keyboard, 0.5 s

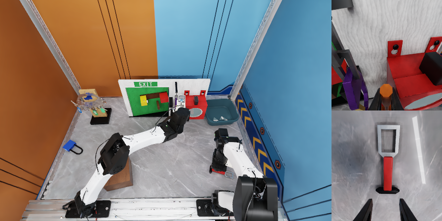R 258 826 305, 6 100 -1, -31 1 -95, 39. L 83 671 592, 19 21 96, 98 0 -19, 14. Camera 888, -1 77 64, 100 1 0

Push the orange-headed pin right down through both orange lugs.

L> d1 f19 x14
